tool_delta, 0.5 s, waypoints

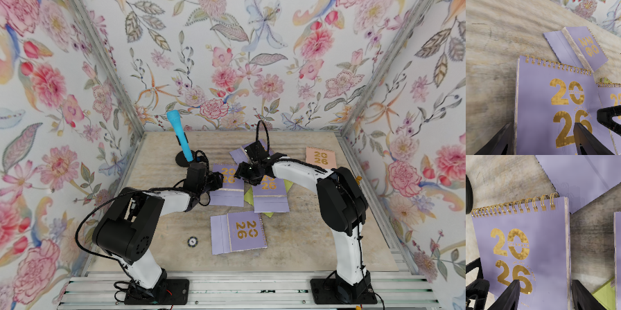R 37 736 474, -47 84 28, 85 51 -12, 52. L -74 731 471, 39 59 71, 88 -46 -10, 60. Camera 798, 0 77 64, 100 0 0

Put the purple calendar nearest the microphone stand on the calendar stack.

R496475474510498495499 L508539489490499500499
